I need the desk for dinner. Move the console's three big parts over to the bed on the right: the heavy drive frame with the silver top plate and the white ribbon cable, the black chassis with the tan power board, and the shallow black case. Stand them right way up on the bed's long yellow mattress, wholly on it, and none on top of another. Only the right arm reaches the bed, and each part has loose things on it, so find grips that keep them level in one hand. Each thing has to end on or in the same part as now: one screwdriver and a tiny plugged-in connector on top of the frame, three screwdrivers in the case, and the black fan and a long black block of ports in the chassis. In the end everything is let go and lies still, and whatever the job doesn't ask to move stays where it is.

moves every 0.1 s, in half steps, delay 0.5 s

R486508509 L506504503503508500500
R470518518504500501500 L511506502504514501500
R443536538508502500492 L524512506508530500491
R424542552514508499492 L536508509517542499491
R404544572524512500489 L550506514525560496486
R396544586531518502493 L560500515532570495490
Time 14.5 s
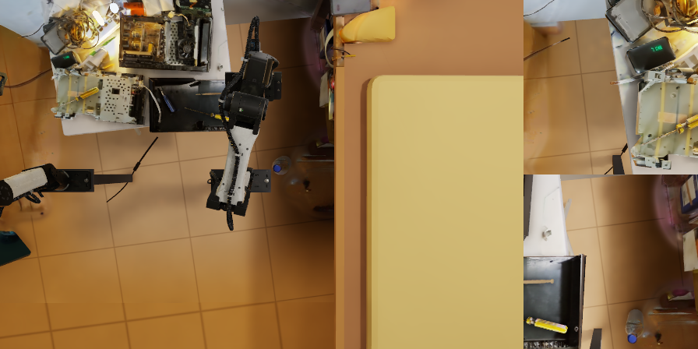C591 R500750311503588548600496501094 L321749314501588548600497503094

R391546598535522503489 L567498519536578490486
R388546606538526503492 L567500521538582489491
R387554616537526504488 L569500520538584486486
R383558618537526504492 L570500519538586483490
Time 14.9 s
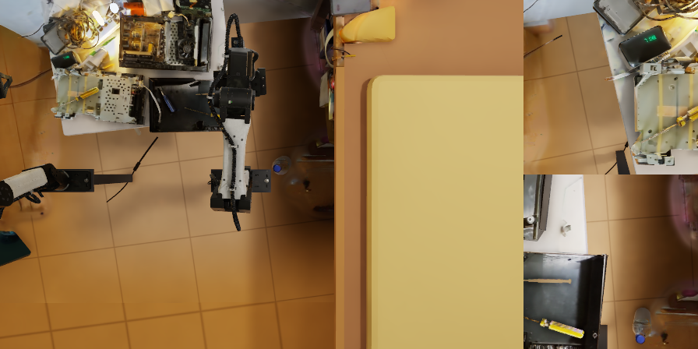C591 R488759315500589545600497507085 L323754314506589545600497492084

R383556618538526506489 L571502517536586479486
R380552615538524506493 L570510519530586476491
R384548608537522507490 L568514514526580475488
R388542603537520507493 L565512509523576472492
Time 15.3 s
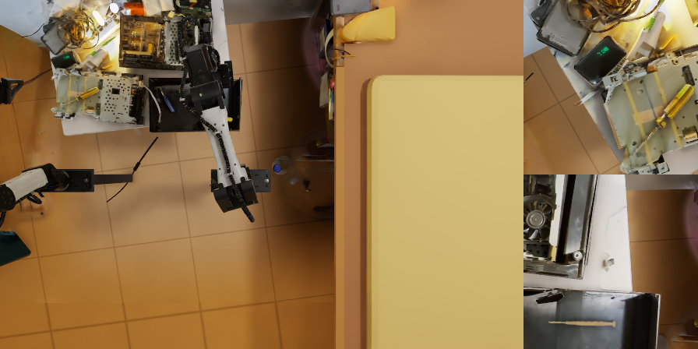C591 R468771326501585553600495507072 L331759315527584548591495458066

R398518599537520510491 L562504500520568472490
R405502594537518510495 L559498495516562474494
R421494579534516510494 L552488491512552475493
R433496569529514507500 L552482488512546475500
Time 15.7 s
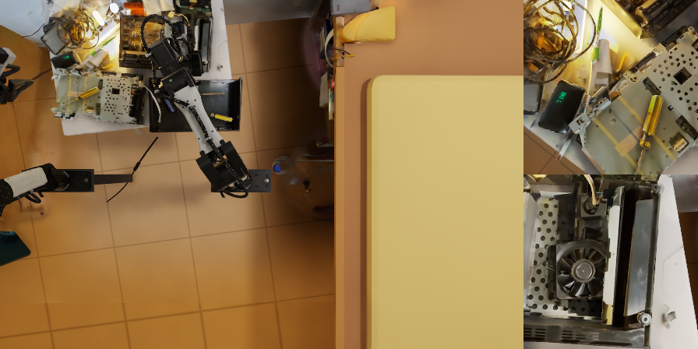C591 R447787340504580560600493502058 L340762318551575542567496426048

R452494551524512506500 L545480484508536477500
R462490544520512505500 L538480483502528477500
R477482531517510505500 L529476483499520480500
R483478525514508505500 L525474485497512483500
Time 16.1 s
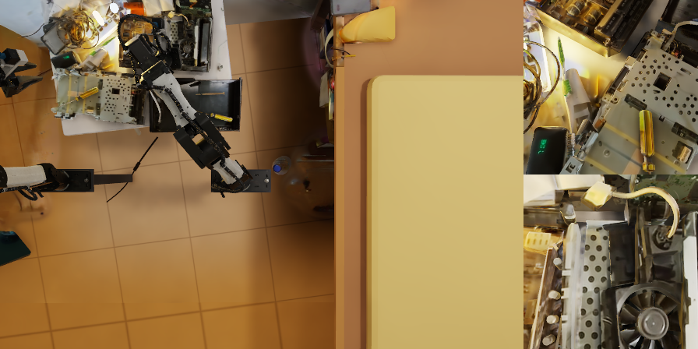C591 R431798351507574567600493498048 L345767321567568529542497409036

R489478517512508505500 L523474484495508485500
R491480516510508504500 L523476484495506485500
R489482515510508504500 L521476484495504485500
R491484513510506504500 L518482487494502486500
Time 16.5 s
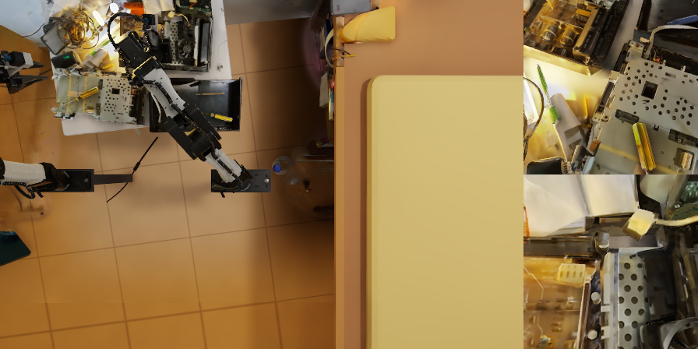C591 R424801357508570571600494495046 L348768322574564520526501404034

R493490510509504503500 L512486490494502489500
R496494507504504501500 L507492493495500493500
R499498504 L504498496
hold
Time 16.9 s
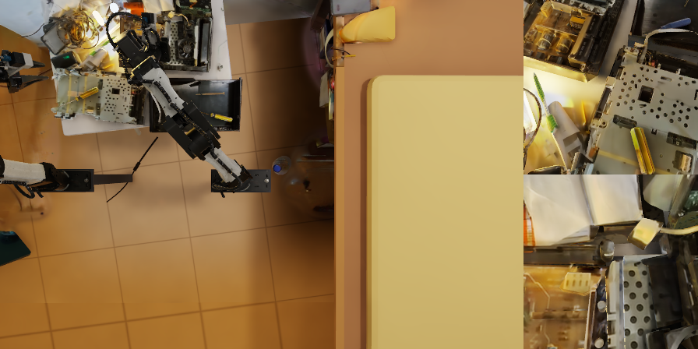C591 R423800358508568573600495494046 L349767321576563519523501403034

hold
hold
hold
hold
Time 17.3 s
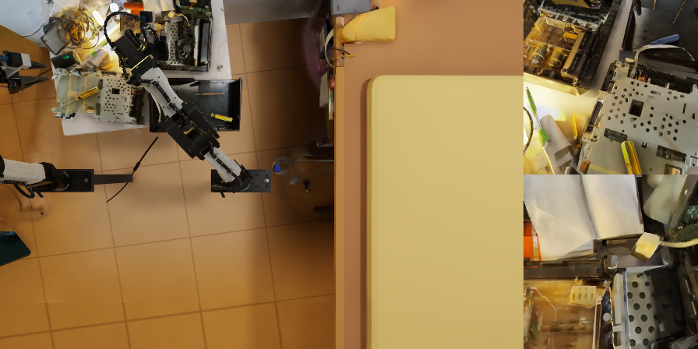C591 R422799360509566575600497491046 L351765320579559517522498402034

hold
hold
hold
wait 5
R502514507
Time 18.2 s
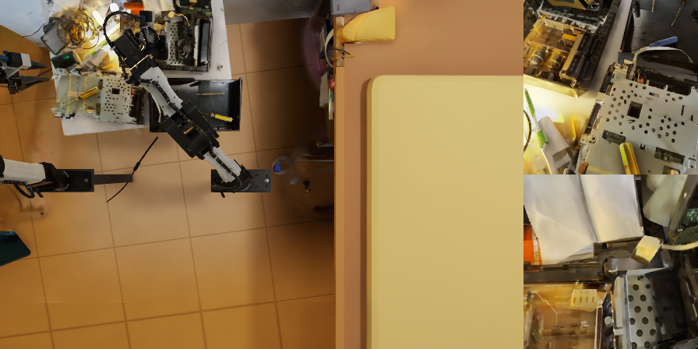C591 R422798360509565575600497490046 L351765320579558516522498402034

R502526515
R504544528
R506558541
R502556540
R504546539504498504500
R503534532506496505500
R502532524506496505500
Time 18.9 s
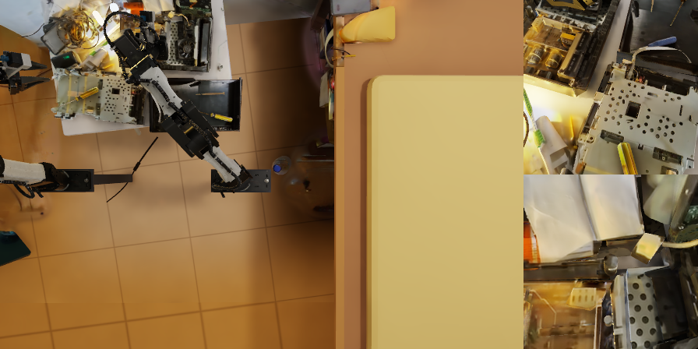C591 R422800360510566574599496490046 L351765320580558516522497403034

R503536517
R508544512
R510540510
R510530507
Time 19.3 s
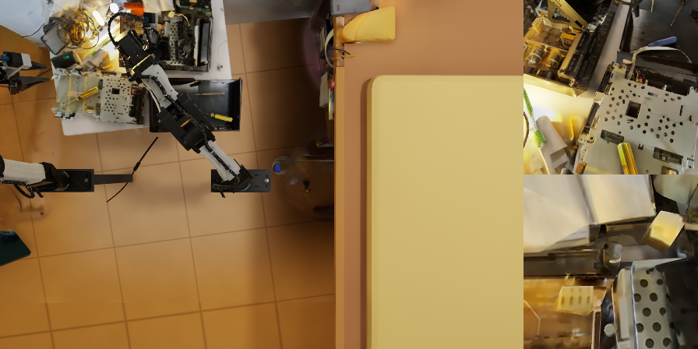C591 R422810363511567574599495490046 L351765320580558516522497403034

R512522505
R513520507
R514520505
R514522505
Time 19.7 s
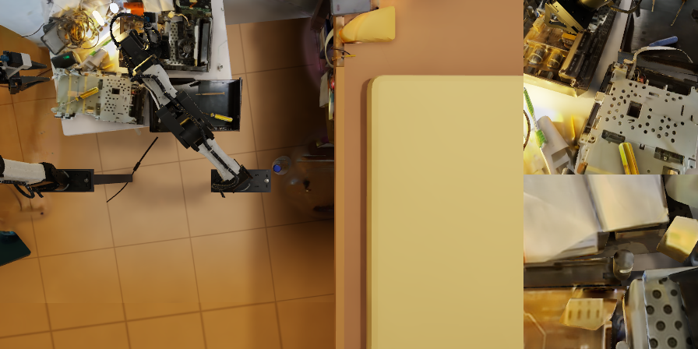C591 R421812365509565576599497490046 L351765320579558516522497403034

R513518504
R506512503
R499506501
R496502499
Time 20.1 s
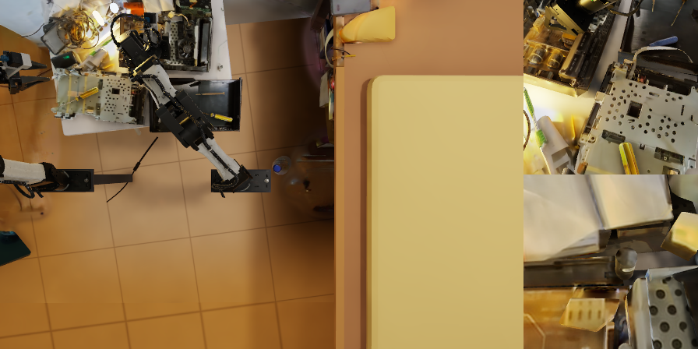C591 R421813365509565576599498490046 L351765320579558516522497403034

hold
hold
hold
R499502499499500499460
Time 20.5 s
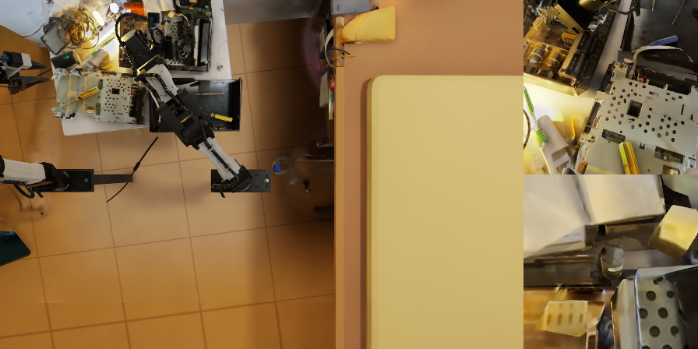C591 R423815366509565575600497491046 L351765320579559516522497403034

R499502499499500499460
R499500499499500499474
R499500499499500499474
R499500499499500499474
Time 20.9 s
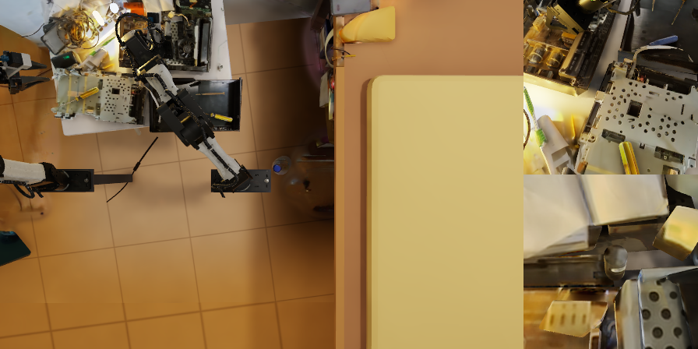C591 R422815366508565575600498491046 L351765320579559516522497403034

R495430514514504505490
R491360533532508510490
R493326531534508513490
R496292531539510514490
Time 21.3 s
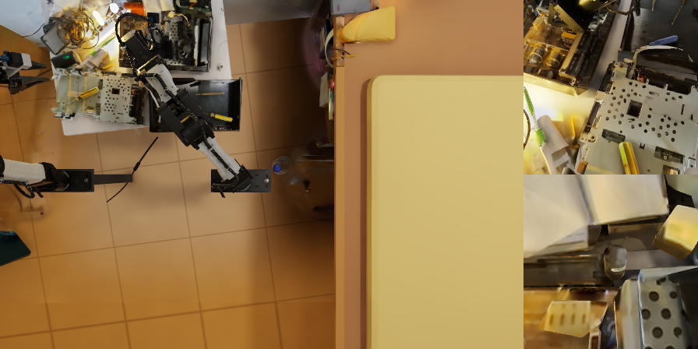C591 R422815366508565575600497491027 L351765320579559516522497403034

R501276525540508515490
R506262517540508515490
R520256508540508515490
R531258502542506517490
R541282497537506516490
R542312490532504513490
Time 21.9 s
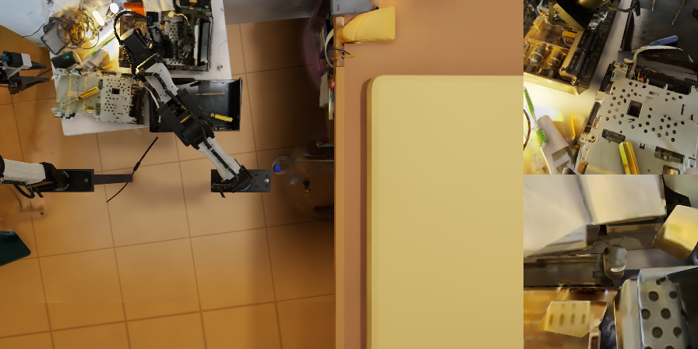C591 R423814366509567574600495491027 L351765320579559516522497403034

R546362485521504506490
R545402484513504501490
R535412492514504502490
R523404499519504506490
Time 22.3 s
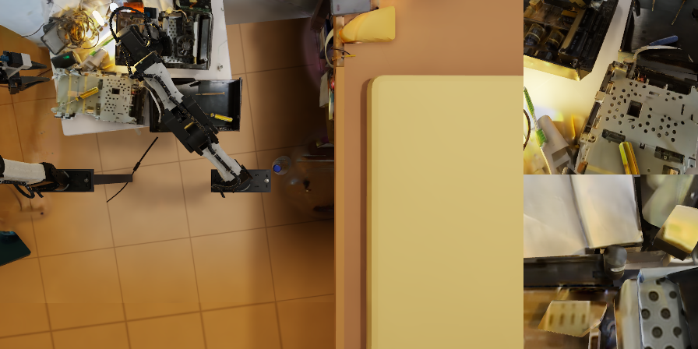C591 R424803364509566574600496492027 L351765320579559516522497403034

R515386511526504510490
R512378517532506513490
R511376518532506513490
R512376519533506511490
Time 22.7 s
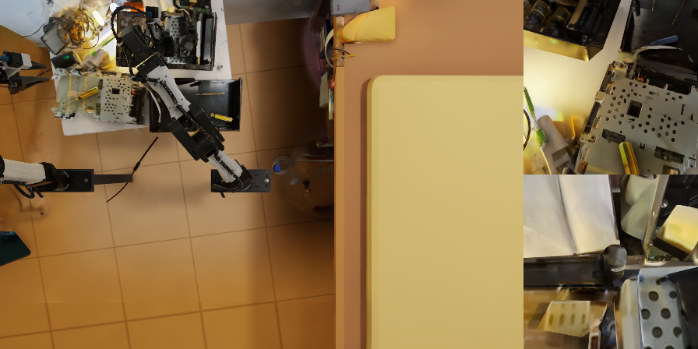C591 R428795360509567574600495492027 L351765320579559516522497403034

R512378519532506513490
R511390518530506512490
R508410515526506510490
R502440513519504506490
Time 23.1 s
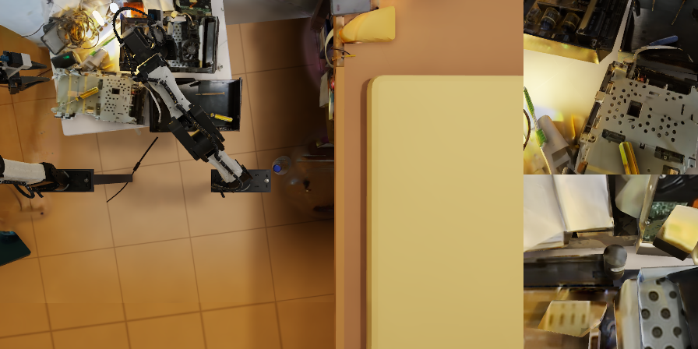C591 R429798358509570571600493493027 L351765320579559516522497403034

R497472509510502504490
R495494506
R494500503
R494500503
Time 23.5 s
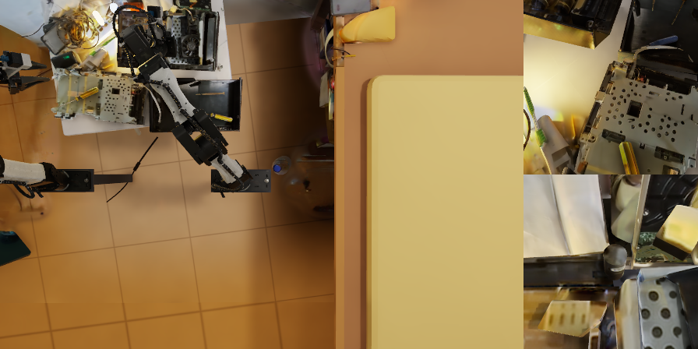C591 R431788360508565576600497492027 L351765320579559516522497403034

R494500503
R494500503
R494500503
R494500503
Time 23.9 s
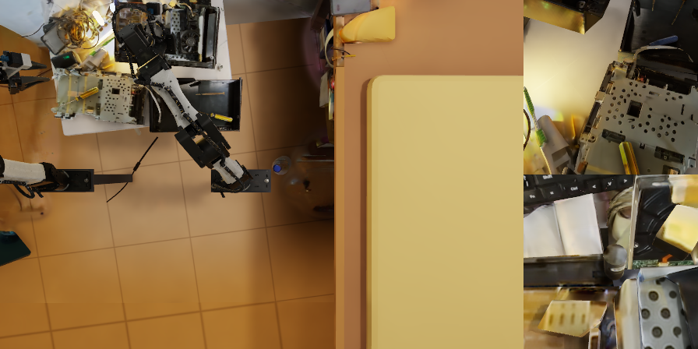C591 R431782361508560580600500490027 L351765320579559516522497403034

R496502502
R496504502
R497506500
R497506500
R518512487494500497490
R537516475490502496490
R568516456486504495490
R597514440483506492490
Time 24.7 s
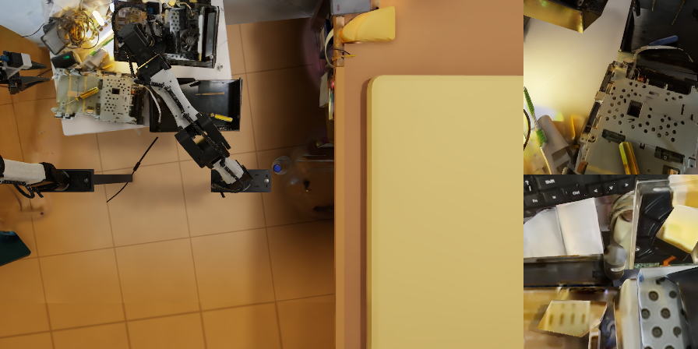C591 R431781361508559580600500490027 L351765320579559516522497403034

R629506423480510492490
R645498414478512491490
R661500409477516492490
R666508406477518492490
R668518410476520494490
R665524413474518495490
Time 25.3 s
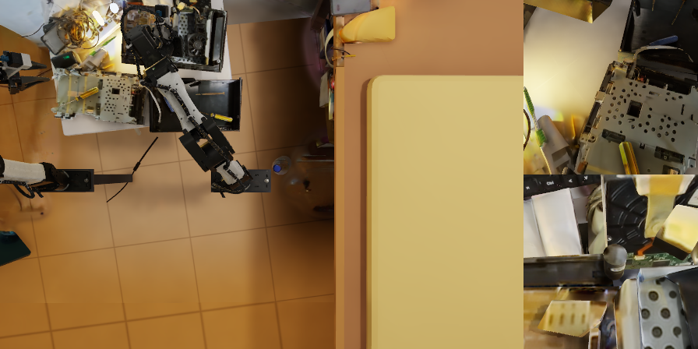C591 R439782358511561578599499487027 L351765320579559516522497403034

R660522422477518498490
R656516429480520501490
R653510437485520502490
R651504446487520505490
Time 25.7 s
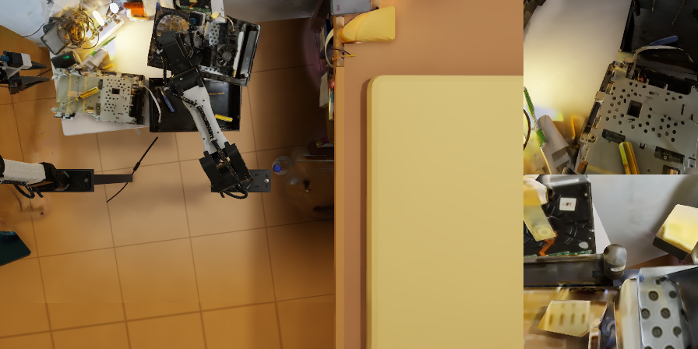C591 R465775349521562575597498474027 L351765320579559516522497403034

R649510439487522505490
R643510434488524508490
R634508420490524507490
R627504410492524509490
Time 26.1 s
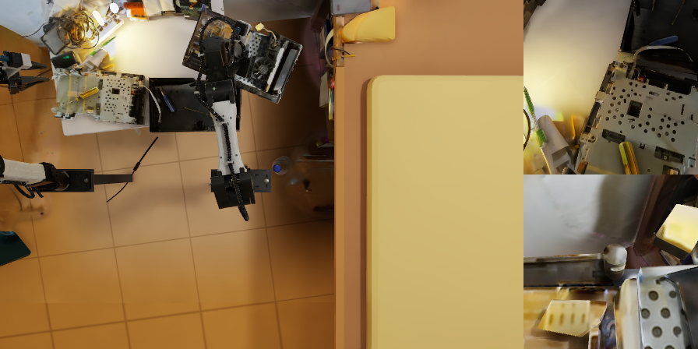C591 R495770341535563570590498457027 L351765320579559516522497403034

R616498395495526509490
R606500386497526509490
R590500376497524509490
R580504370499522510490
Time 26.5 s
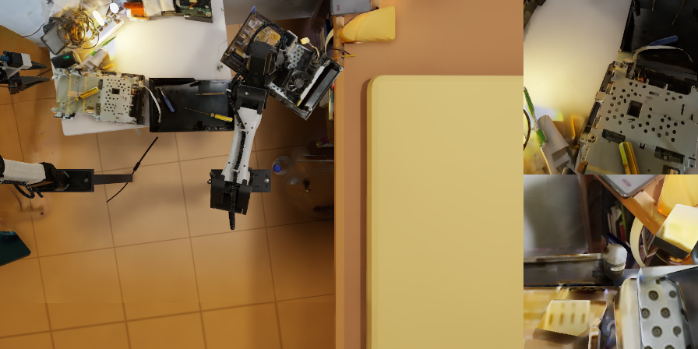C591 R525768332549564559579497439027 L351765320579559516522497403034

R566510364499520510490
R554516362500518511490
R541518361502514510490
R536520361503512508490
